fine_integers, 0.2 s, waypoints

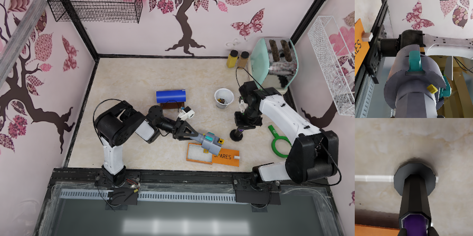R 225 -248 106, -1 0 -100, 2 -100 0, 18. L 165 -30 142, -39 -92 0, -1 0 100, 34. Camera -130 20 875, 46 3 -89, 3 -100 -2
22493,-24770,10578,-31369,-383,170,1753,16503,-2964,14211,15494,-3191,-3037,3383

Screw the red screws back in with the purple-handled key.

22491,-24773,10875,-31369,-383,170,0,16512,-2956,14203,15496,-3185,-3045,0
